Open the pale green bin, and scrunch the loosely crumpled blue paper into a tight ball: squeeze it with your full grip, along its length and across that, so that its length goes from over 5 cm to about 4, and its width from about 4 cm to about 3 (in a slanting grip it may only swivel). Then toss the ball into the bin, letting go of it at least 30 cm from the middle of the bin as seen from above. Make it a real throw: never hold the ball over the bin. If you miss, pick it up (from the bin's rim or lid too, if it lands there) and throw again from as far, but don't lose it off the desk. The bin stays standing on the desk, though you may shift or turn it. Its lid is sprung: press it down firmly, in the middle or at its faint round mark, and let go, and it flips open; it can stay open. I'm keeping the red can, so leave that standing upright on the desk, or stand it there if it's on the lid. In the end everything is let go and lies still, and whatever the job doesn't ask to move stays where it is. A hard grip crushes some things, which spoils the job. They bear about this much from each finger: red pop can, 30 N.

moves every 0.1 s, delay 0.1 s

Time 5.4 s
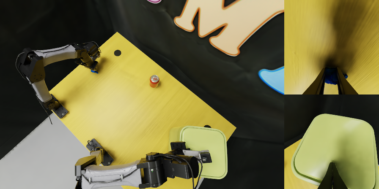C576 R555653221573568510513500401000 L410727356499600499591500459025

R495509500500500505500
R495509500500500505500
R496509500500500504500
R496509500500500504500
R496509500500500504500
R496509500500500504500
R496509500500500504500
R496509500500500504500
R496509500500500504500
R496509500500500504500
R490493501500500504500 L502484498500503500490
R484477501500500504500 L503469496500506500490
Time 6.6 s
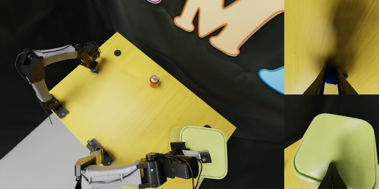C576 R555653221572568510513500401000 L410727356499600499591500459025

R462474507499499504500 L518460476500518500490
R449472513500498500500 L534454458501530499490
R450476521500494497500 L549456444502540497490
R455474528500491494500 L553463439503543496490
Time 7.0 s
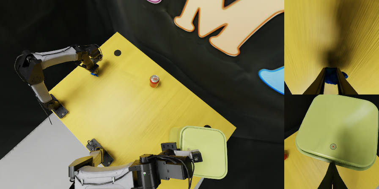C576 R539655221559580510515501401000 L414722346496600496582501443025

R475467530501491488500 L549473437502543497490
R484470530501491487500 L545480437502543497490
R489472529502491487500 L542484435502542496490
R491472528502490487500 L542488434501542495490
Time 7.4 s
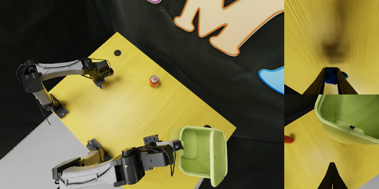C576 R522657229549586514526501403000 L428718322494600498548501412025

R494470527503491486500 L538496439501539495490
R495470527503491485500 L536505445501536495490
R496471528504490485500 L530516466501525495490
R497472527504490486500 L525527485501515495490
